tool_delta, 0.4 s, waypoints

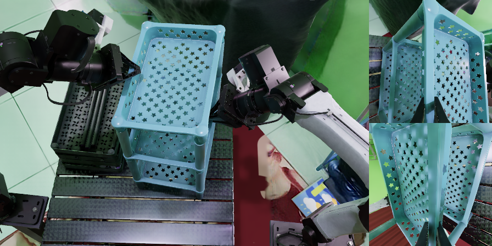R 67 768 427, -67 73 12, 72 68 -15, 11. L -102 637 461, 66 64 39, 72 -68 -11, 12. Camera 988, 0 88 47, 100 0 0

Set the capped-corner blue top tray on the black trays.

R511510479504505503489 L512525519495496507488
